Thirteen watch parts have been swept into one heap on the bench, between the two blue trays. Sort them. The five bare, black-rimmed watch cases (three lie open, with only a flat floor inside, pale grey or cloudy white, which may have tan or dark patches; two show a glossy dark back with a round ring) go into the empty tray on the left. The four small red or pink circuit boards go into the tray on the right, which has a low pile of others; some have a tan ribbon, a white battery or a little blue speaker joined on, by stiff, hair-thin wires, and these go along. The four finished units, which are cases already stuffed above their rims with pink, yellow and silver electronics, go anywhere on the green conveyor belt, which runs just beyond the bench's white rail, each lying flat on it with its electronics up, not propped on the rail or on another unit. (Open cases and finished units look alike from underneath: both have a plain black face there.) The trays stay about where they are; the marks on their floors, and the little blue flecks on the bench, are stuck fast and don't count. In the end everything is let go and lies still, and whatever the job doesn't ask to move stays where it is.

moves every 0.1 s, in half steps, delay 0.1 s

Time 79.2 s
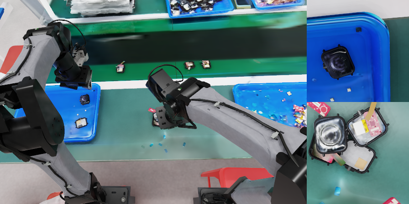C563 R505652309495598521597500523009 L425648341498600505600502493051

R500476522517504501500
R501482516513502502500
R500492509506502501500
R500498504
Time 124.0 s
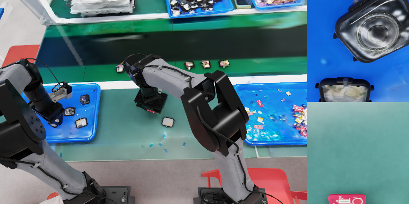C563 R489670326502600498593497463047 L398663317488598486588504453057

R491524514506502505500 L662432504534434485500
R492522512505502504500 L627452503526440482500
R493520510505502504500 L599458505524450483500
R495516511505502504500 L565460509520464485500
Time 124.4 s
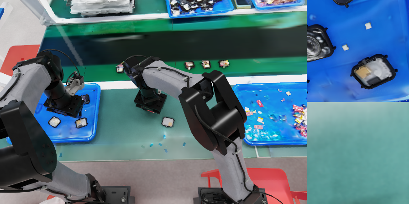C563 R489673327501600499593498463047 L417655317491599496597508477057

R496512509505502504500 L546464506517476488500
R496510509505502504500 L534466507514486489500
R497510507 L531468508513492491500
R497510507 L531468508513496491500
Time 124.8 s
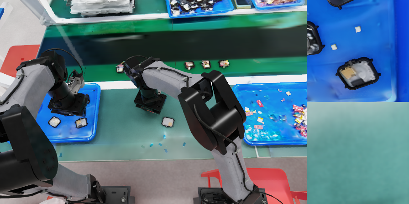C563 R488673327501600499593499462047 L420655317492600497599508489057

R497506507 L531468508513498491500
R497504507 L526470506511498492500
R497504505 L516480503505498494500
R497504505 L508490502
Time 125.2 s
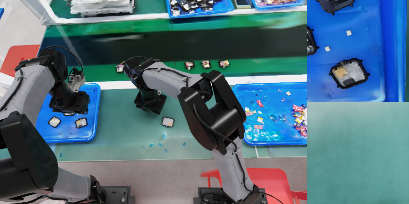C563 R488674327501600499593499462047 L423651318495600502599505490057

R497504505 L503496504
R497504505 L499496506
R497504505 L498494508
R497504505 L498496508
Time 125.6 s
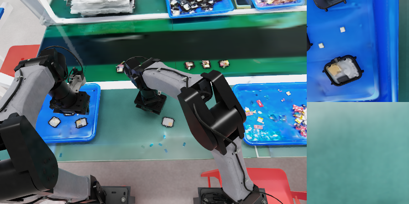C563 R488674327501600499593499462047 L424651317497600501600503491057

R497504505 L497498505
R497504505
R497504505
R497504505
R497504505
R497504505
R497504505
R497504505
R497502505
R497502505
R497502505504500502495
R497502505504500502495
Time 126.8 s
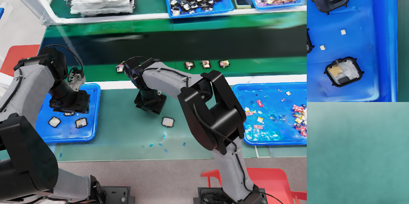C563 R488674327501600499593499462047 L424650318496600502600504491057

R497502505504500502490
R497502505504500502490
R497502505503500504490
R495502506503500504490
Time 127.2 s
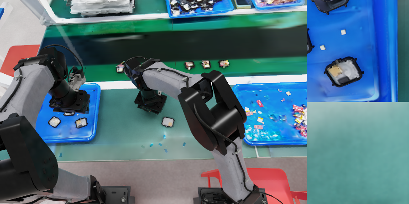C563 R489674327501600500593499462034 L424650318496600502600504491057

R495502506503500504490
R494502508503500504490
R495502506501500503490
R495502506501500503495
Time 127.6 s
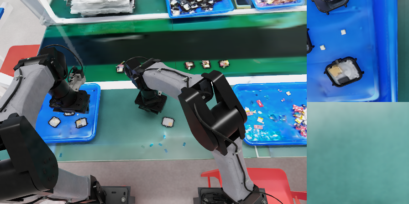C563 R489674326501600500592499462029 L424650318496600502600504491057

R495502506501500503495
R495490506501500503495
R495478506501500503505
R496454500507504499500
R500430496512510493500
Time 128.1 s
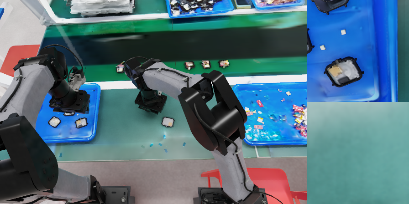C563 R489674326501600500592499462029 L424650318496600502600504491057

R511404477528522482500
R522378458542530471500
R544368441552536465500
R561376436554540461500
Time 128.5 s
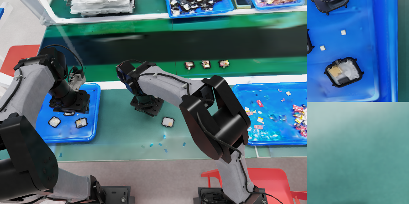C563 R486667323505599510589500454029 L424651318496600502600504491057

R575406445544538463500
R577426459537534464500
R568442477525524470500
R559446488518516476500
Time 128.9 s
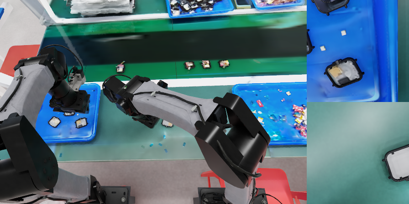C563 R489658314517595528581502442029 L424651318496600502600504491057

R552450494511508481500
R548450492509504482500
R545452490506502483500
R545452490506502483500
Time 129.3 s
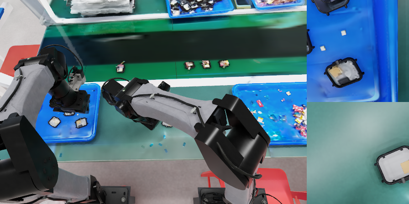C563 R490658314521593530578503438029 L424651318496600502600504491057

R540458490505500485500
R534470490502500486500
R525486490497498488500
R516498490496498489500
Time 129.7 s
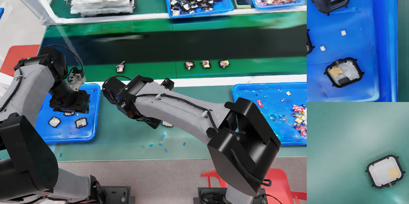C563 R494651314524591534578503437029 L424651318496600502600504491057

R508500493496498494500
R500502496
hold
R497502501
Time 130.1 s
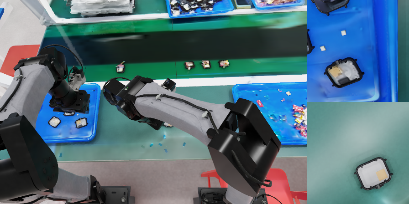C563 R496651313528590533578499437029 L424651318496600502600504491057

R495502502
R495502502
R495502502
R495502502
R496502503
R497502501
R497504501
R497504501
R521504501496500503500
R546506502494500504500
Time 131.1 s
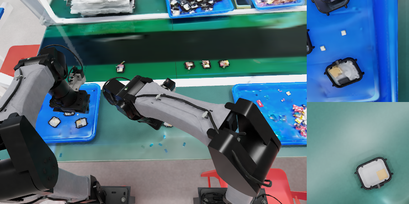C563 R496651313528590533578499438029 L424651318496600502600504491057

R595510501490500506500
R632508501489500515500
R651504503488500521500
R648504506489496523500
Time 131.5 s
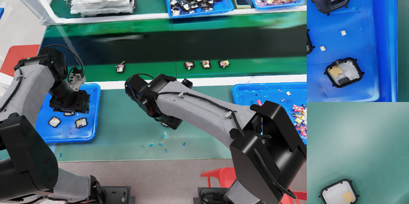C563 R513652312529592526576494435029 L424651318496600502600504491057

R641510507489490523500 L524500500500502500505
R639516506487486523500 L549502499500502500505
R639518506487484523500 L597504496499504497500
R639516506489482523500 L629506490499504497500
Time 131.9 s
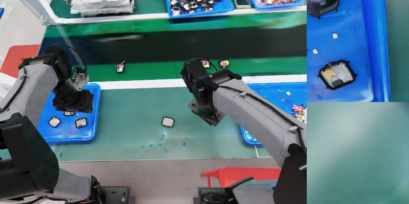C563 R542653312524596517572494431029 L429651319497600502599504488062

R638518508491480524500 L650502487499502497500
R638516508491478523500 L658498489
R636516512493476523500 L659498487503492499500
R639516520493476523500 L658500489501490498500
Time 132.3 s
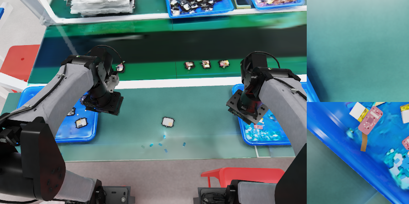C563 R569655310515599507571494430029 L454653317497600500598503478062

R641514525494476522500 L657502495499490497500
R645512521494478522500 L660502503500490496500
R623528512494480522500 L648502502502490496500
R605546503495482520500 L634504498500490496500
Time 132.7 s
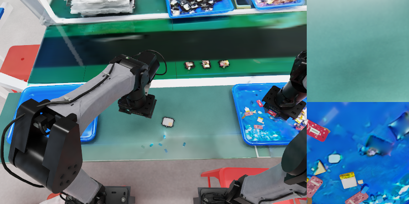C563 R596656314509600502573495432029 L480655316496600500597503475062

R556566498496484518500 L601504497500490496500
R526578501499488515500 L578502499500490496500
R505568509506490512500 L545498499500490496500
R502558514510494507500 L527494500500492496500
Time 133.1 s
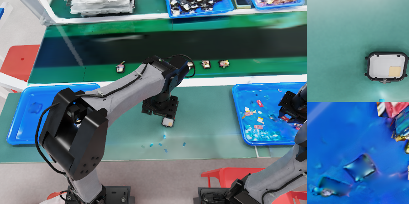C563 R607665312503600496577495436029 L496657316496600500597504475062

R498544514511496505500 L513492500500494496500
R497532512510498507500 L512492499500496496500
R495526511508500506500 L512492499
R494524508508500506500 L512492499
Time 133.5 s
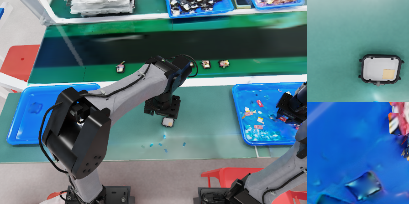C563 R608668313503600497578495438029 L497657316497600500597503478062

R495524506507502508500 L510494498
R493524505507502508500 L505496498
R494520504505500507500
R496512503505500504500
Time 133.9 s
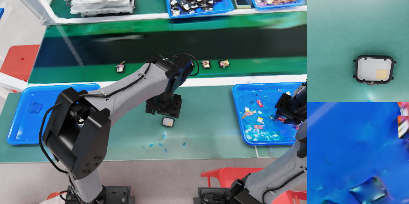C563 R607670313501600498578498438029 L498656316498600500598502478062

R501504503
hold
hold
hold
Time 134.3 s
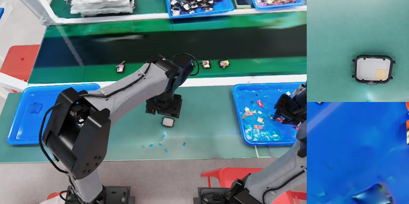C563 R607671314500600501578500438029 L499656316499600500598501478062

hold
hold
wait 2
R501500498500500500514 L506520496
R500500500500500500514 L515540496
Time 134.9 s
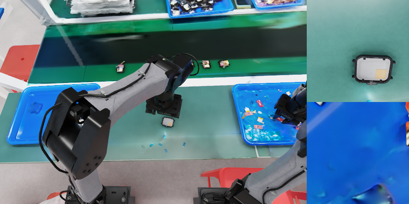C563 R607671314500600501578500438031 L499656316499600500598501478062

R498476499500500500510 L520560496
R498450499 L523576498499498497500
R469414501501484498500 L515574501
R439378502504466497500 L512566503
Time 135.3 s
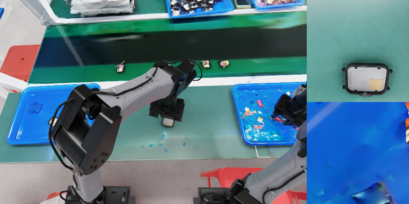C563 R607671313499600500578500438042 L501663315497600498597502477062

R391374501506448496500 L509550504
R352386505509436495500 L507542503
R341418499506436496500 L505534503
R346448484498442499500 L504532500
